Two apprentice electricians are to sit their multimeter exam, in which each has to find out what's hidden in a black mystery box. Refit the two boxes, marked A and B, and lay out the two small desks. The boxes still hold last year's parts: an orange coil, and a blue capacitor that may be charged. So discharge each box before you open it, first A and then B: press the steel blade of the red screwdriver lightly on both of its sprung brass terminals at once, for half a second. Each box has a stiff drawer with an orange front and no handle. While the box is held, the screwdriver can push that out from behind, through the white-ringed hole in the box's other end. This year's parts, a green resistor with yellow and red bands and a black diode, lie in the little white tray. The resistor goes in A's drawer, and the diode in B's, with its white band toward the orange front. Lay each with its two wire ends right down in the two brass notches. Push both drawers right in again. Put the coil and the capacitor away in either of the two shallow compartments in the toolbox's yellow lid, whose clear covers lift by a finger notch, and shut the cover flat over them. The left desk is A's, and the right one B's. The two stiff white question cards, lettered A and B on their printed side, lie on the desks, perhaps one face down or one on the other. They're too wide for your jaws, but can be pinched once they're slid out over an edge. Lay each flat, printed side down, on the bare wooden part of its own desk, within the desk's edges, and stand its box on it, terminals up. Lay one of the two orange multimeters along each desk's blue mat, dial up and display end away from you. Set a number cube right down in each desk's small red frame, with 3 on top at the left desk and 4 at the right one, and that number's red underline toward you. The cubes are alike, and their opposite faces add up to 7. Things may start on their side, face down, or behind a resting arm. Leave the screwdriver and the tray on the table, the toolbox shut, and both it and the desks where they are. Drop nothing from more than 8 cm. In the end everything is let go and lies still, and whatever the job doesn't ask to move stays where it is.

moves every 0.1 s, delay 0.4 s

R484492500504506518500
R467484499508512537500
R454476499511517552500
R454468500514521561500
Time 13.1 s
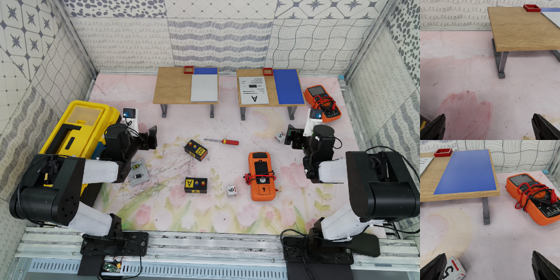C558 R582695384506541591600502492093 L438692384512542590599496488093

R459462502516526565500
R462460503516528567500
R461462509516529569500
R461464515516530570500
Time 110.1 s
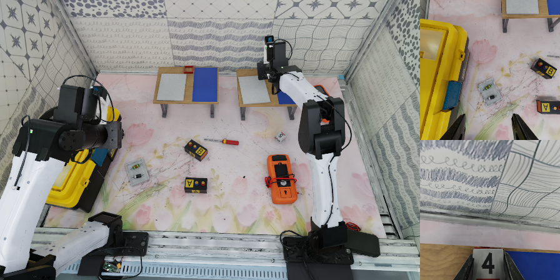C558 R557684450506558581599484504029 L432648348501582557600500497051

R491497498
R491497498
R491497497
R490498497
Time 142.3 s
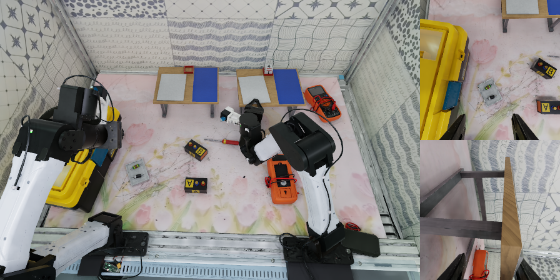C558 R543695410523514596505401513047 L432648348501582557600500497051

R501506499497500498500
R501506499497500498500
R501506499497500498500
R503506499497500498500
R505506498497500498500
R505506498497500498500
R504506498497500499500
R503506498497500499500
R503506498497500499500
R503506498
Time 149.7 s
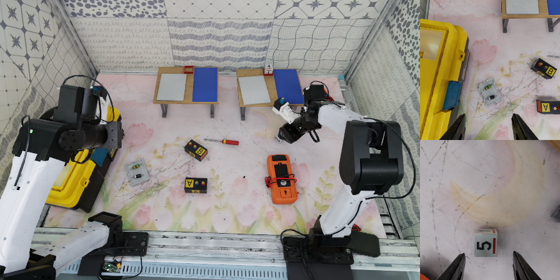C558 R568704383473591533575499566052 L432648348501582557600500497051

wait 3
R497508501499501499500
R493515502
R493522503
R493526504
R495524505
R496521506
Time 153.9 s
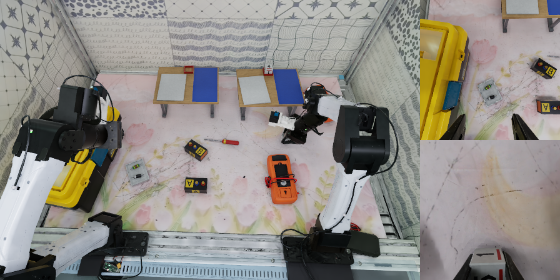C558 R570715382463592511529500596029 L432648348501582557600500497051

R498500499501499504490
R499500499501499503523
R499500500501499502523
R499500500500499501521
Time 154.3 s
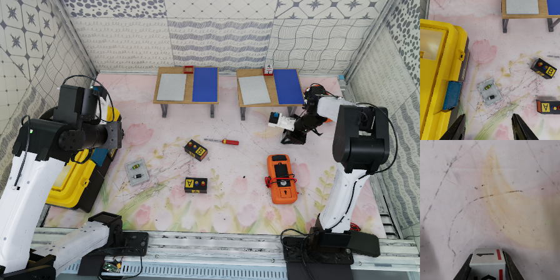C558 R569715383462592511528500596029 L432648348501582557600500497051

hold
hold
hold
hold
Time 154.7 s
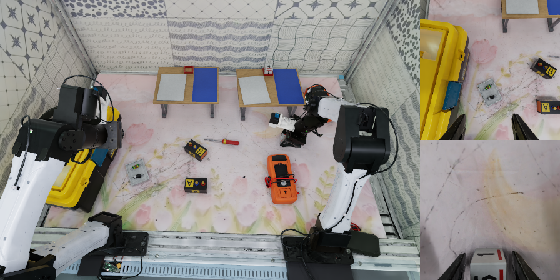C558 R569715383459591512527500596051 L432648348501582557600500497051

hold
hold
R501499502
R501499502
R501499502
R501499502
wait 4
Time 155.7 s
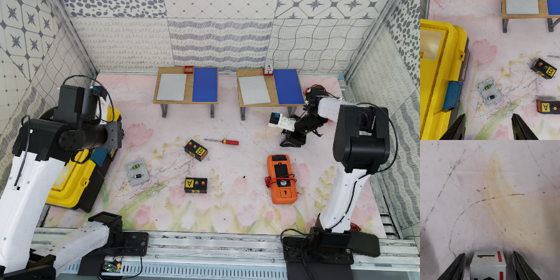C558 R569715383459591512527500596052 L432648348501582557600500497051

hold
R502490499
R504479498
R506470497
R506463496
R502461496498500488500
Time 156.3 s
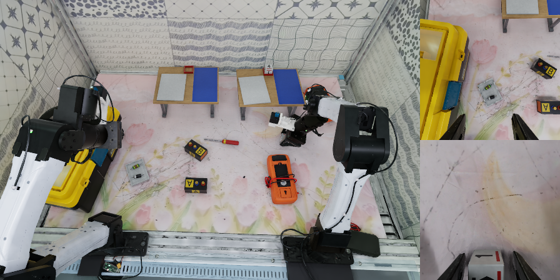C558 R569715383459591512527499596052 L432648348501582557600500497051

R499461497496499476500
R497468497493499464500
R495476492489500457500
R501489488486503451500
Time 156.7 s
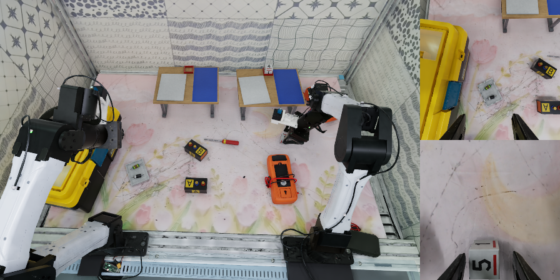C558 R571707384463592510528500596052 L432648348501582557600500497051

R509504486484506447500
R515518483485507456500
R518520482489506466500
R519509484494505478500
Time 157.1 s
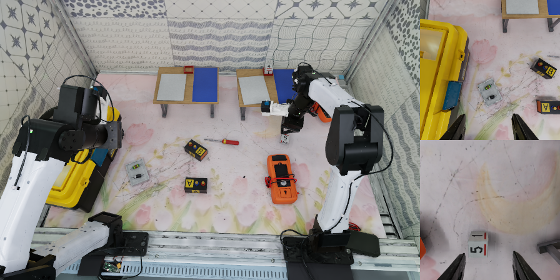C558 R565699388499600505522496597052 L432648348501582557600500497051

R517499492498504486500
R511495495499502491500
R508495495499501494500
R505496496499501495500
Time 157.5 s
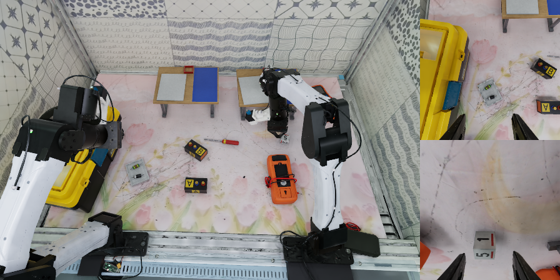C558 R566705385526596492524501597052 L432648348501582557600500497051

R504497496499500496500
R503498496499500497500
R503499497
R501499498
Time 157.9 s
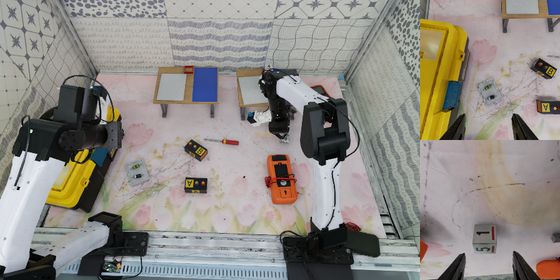C558 R568705384530595492526500597052 L432648348501582557600500497051

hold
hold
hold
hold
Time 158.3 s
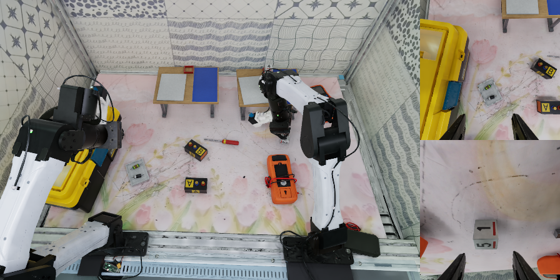C558 R569704384533594491526500596052 L432648348501582557600500497051

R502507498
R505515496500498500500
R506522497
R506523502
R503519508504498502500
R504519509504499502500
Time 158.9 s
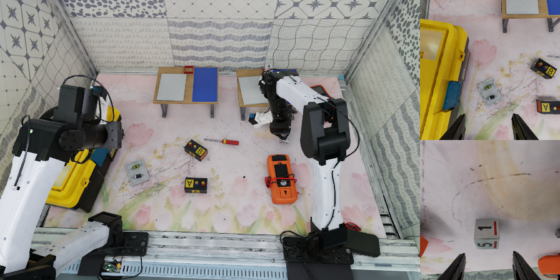C558 R569706382533594489526502596052 L432648348501582557600500497051

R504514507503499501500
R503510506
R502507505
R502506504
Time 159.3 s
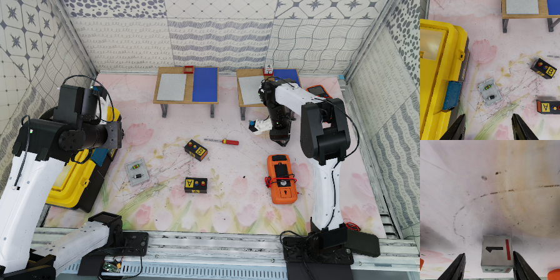C558 R570713381533594490526502597052 L432648348501582557600500497051

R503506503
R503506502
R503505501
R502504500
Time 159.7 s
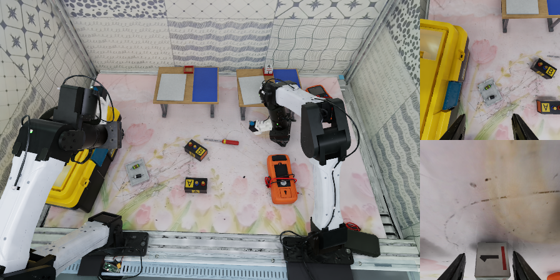C558 R570713382533594491526500597052 L432648348501582557600500497051

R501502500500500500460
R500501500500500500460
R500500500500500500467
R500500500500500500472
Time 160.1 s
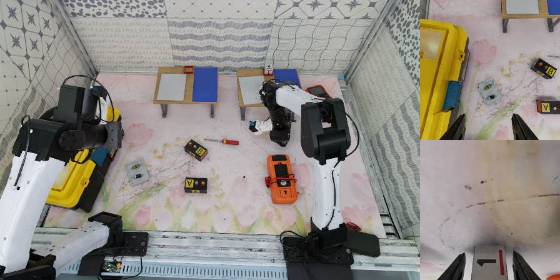C558 R571715382533594491525500597052 L432648348501582557600500497051

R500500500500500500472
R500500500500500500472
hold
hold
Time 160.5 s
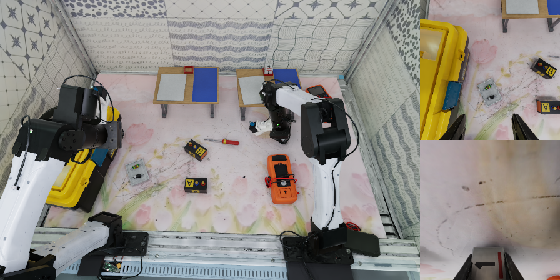C558 R571715382533594491525500597029 L432648348501582557600500497051

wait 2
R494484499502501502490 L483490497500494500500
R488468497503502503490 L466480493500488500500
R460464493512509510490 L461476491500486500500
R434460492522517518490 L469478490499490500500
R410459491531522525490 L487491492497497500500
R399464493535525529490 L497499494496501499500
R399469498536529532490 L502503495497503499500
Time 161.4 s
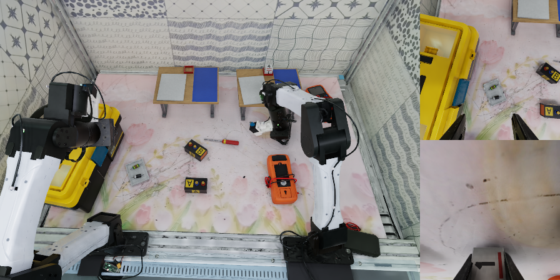C558 R570714381533594491527500596029 L423643348493581559599500511051

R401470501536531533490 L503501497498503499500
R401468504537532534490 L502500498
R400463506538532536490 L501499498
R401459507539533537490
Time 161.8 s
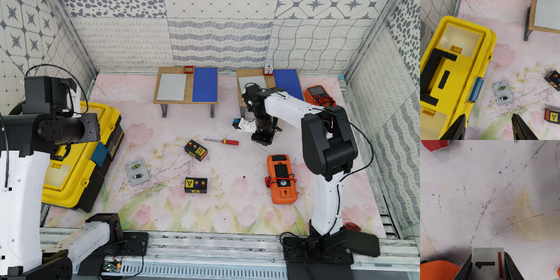C558 R541706374514598517546478586029 L419641346491582557599501514051

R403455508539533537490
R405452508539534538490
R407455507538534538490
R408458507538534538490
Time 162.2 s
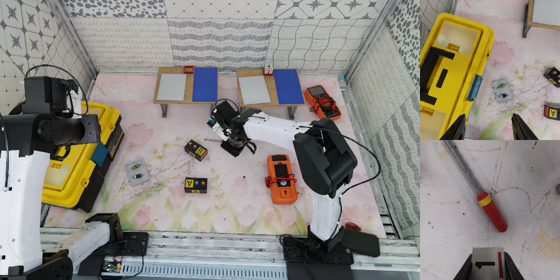C558 R515705370501591541566469568029 L420641346493582556599500513051

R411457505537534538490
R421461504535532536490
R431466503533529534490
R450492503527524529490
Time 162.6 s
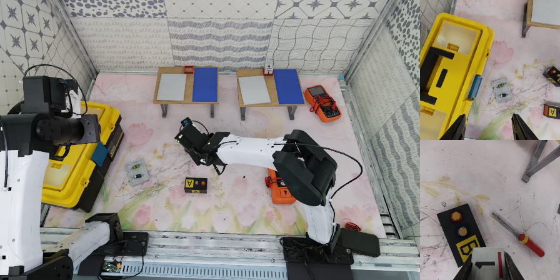C558 R482699367494569573589471535029 L420641346493583556599500512051

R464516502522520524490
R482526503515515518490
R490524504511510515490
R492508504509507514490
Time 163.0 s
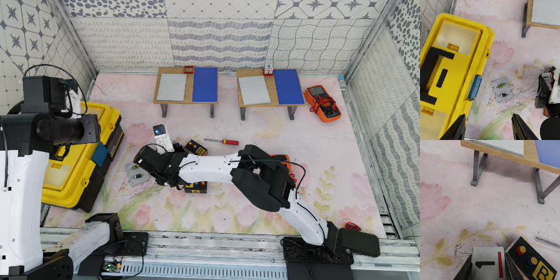C558 R461698368497547588598484511029 L420641346493582556599500512051

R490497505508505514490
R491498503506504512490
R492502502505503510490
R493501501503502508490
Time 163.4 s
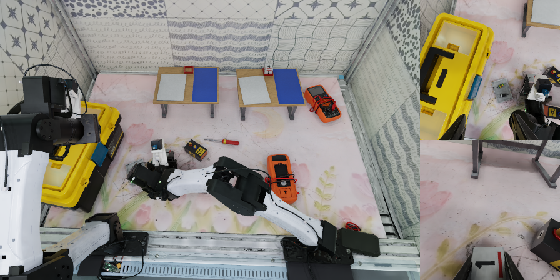C558 R459713368504539592599488501029 L420641346493582556599500512051

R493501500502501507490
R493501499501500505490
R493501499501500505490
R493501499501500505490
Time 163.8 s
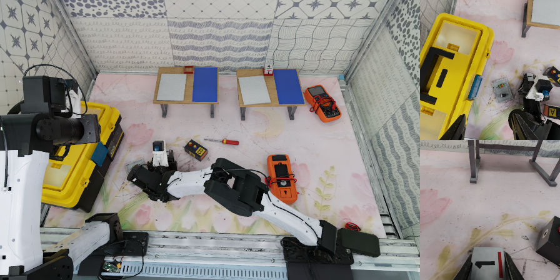C558 R459714369505534594600494497029 L420641346493582556599500512051

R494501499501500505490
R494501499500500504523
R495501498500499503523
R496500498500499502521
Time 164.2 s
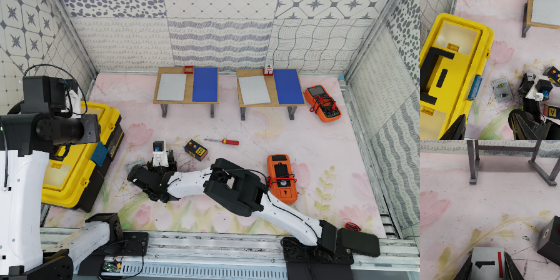C558 R458714370505534594600495497029 L420641346493582556599500512051

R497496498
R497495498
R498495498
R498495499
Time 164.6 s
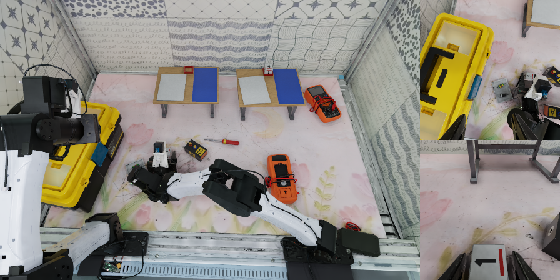C558 R458715370504534594600498496051 L420641346493582556599500512051

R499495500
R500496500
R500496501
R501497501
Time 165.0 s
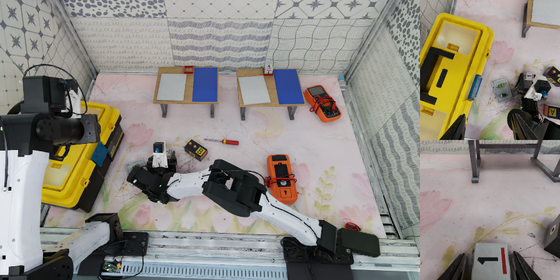C558 R457715369503534594600498497052 L420641346493582556599500512051

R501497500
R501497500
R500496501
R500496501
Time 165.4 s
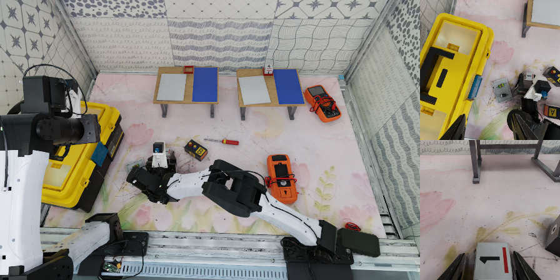C558 R457715369503534594600499497052 L420641346493582556599500512051

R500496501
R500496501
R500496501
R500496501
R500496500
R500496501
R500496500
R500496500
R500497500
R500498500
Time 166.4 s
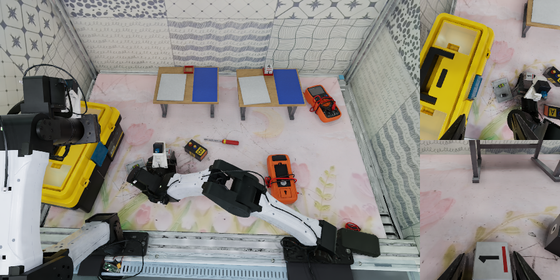C558 R457715369503534594600498497052 L420641346493582556599500512051

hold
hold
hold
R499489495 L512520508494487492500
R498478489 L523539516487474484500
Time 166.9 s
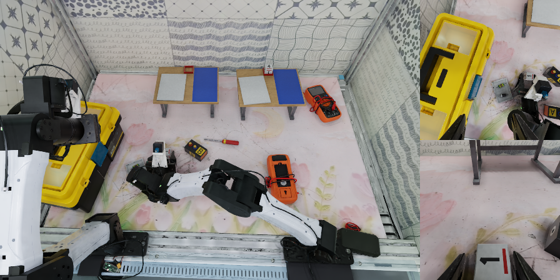C558 R457714369503533594600499497052 L420641346493582556599500512051

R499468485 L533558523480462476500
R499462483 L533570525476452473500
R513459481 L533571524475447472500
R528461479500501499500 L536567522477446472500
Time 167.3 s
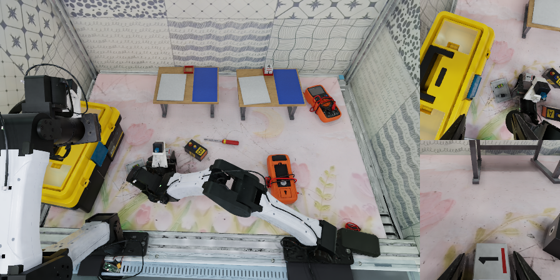C558 R457712368503534594600497498052 L425645348495586550597492522051

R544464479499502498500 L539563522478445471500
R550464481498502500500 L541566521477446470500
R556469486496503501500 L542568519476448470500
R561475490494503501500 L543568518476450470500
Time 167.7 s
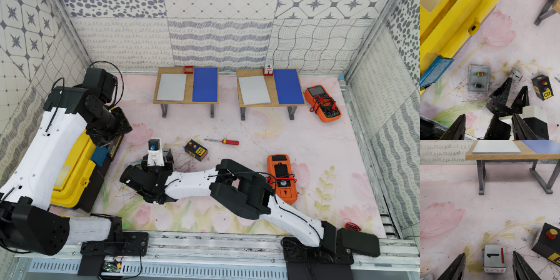C558 R459699362501535594600498500052 L434665357499597525577485562051

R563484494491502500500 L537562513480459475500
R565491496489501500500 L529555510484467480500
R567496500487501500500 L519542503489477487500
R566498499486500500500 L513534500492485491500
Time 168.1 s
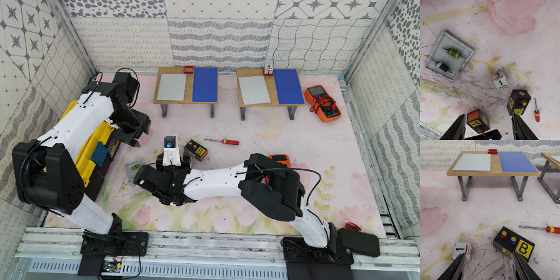C558 R476686356502537593600498499052 L446686365518598506534488593051

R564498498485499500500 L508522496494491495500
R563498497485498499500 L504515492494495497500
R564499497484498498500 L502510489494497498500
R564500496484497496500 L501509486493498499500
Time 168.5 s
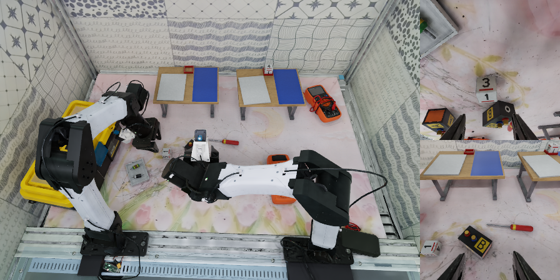C558 R499679354503546589600499497052 L453701369532595503507495600051

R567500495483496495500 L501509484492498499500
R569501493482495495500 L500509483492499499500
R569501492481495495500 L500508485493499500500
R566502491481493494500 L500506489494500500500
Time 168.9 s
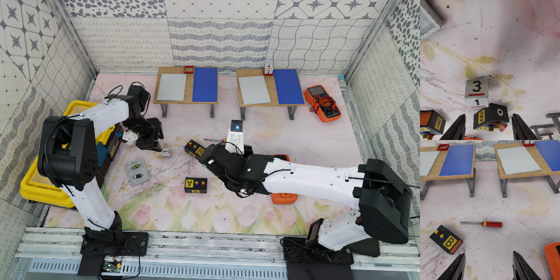C558 R522673353503556583600503494052 L454702371534594505504493600051

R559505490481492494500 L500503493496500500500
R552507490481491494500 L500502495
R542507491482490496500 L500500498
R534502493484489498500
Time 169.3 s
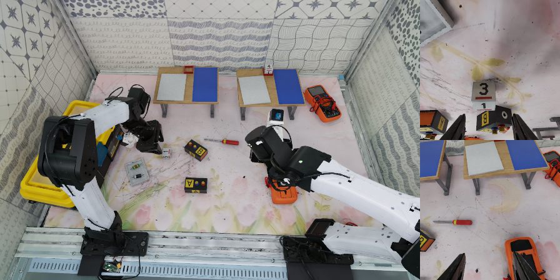C558 R550667352505567574599503490052 L454704368534594501503498600051

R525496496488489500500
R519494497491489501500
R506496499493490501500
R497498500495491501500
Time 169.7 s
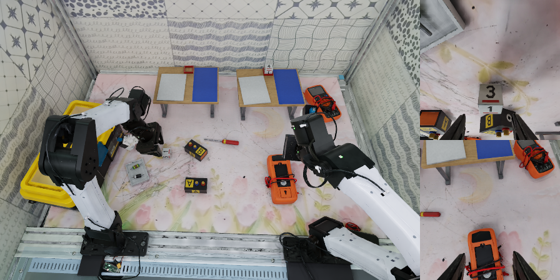C558 R569668349508577563599498489052 L454705367534594499503500600051

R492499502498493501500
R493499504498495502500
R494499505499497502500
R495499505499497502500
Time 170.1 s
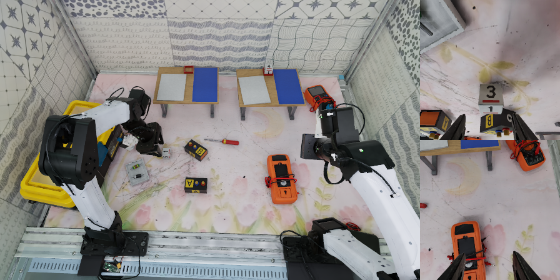C558 R574666348506581559600497493052 L454705367534594499503500600051

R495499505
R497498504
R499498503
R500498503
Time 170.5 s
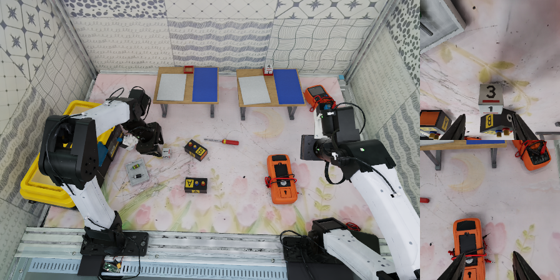C558 R573667347503582558600498497052 L454705367534594499503500600051

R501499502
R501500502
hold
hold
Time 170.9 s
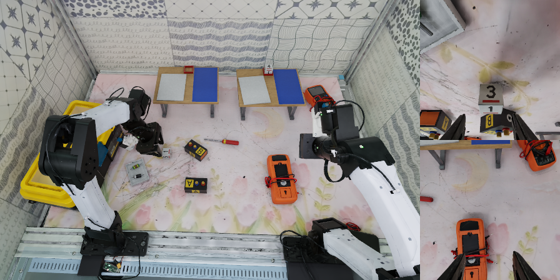C558 R572666348501582557600499499052 L454705367534594499503500600051

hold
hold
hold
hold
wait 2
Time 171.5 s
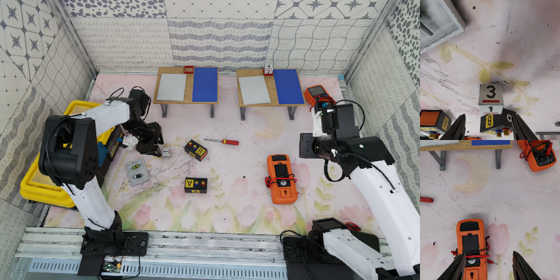C558 R572666349501582558600499499052 L454705367534594499503500600051

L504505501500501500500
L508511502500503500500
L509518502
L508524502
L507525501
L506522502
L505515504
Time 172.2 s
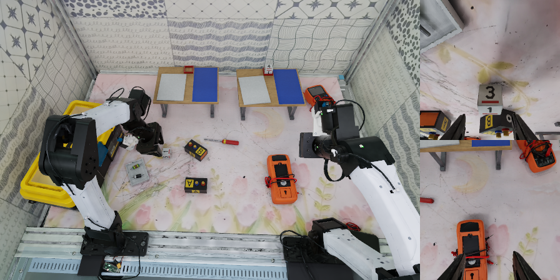C558 R572666349501582558600499499052 L454706367534594499503500600051

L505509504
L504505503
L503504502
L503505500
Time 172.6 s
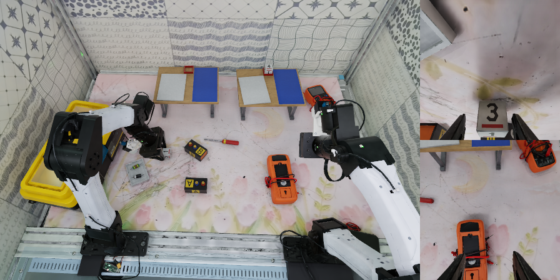C558 R572666349501582558600499499052 L455712367534594498504501600051

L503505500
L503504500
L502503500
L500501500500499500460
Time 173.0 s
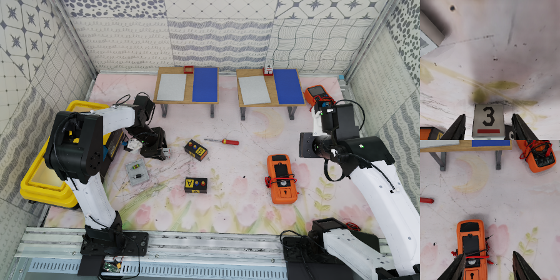C558 R572666349501582558600499499052 L455713367534594499504499600051

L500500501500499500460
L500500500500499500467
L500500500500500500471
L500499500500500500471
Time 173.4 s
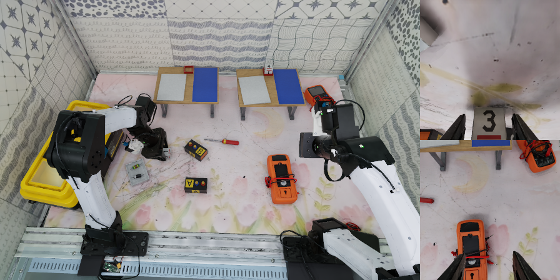C558 R572666349501582558600499499052 L456714367534594498505500600032

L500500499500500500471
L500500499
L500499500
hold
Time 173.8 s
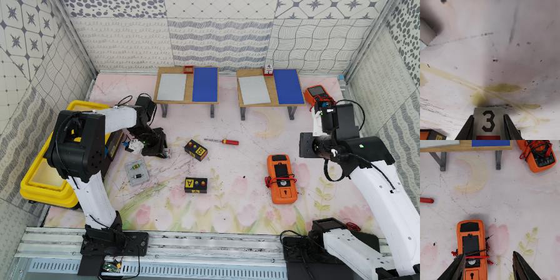C558 R572666349501582558600499499052 L456714367534594498504500600030

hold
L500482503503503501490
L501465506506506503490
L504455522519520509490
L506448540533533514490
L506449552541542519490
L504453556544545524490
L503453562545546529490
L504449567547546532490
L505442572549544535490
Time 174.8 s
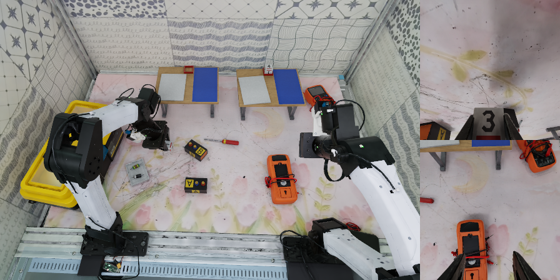C558 R572666349501582558600499499052 L460702375526596513535478591030

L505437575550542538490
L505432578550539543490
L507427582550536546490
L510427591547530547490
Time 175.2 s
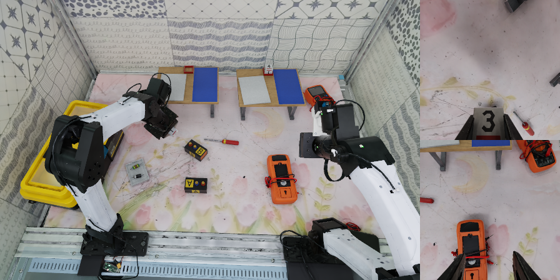C558 R572666349501582558600499499052 L463695387516592536573465559030

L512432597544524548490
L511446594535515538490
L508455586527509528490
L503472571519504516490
